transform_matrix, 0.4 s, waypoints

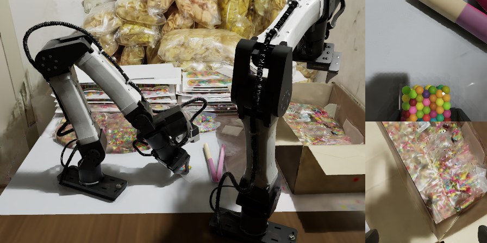R 275 -277 319, 48 -2 -88, -2 -100 2, 94. L 167 31 14, 46 -24 -86, -46 -89 0, 48. Camera -629 -319 642, 81 35 -48, 40 -92 0
right matrix: 0.876 -0.018 0.483 0.275 -0.009 -1.000 -0.022 -0.277 0.483 0.015 -0.876 0.319; gripper: 0.094
left matrix: 0.761 -0.459 0.458 0.167 -0.394 -0.888 -0.236 0.031 0.515 -0.001 -0.857 0.014; gripper: 0.048

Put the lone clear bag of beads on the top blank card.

left matrix: 0.677 -0.547 0.492 0.164 -0.454 -0.837 -0.307 0.033 0.580 -0.016 -0.815 0.038; gripper: 0.027
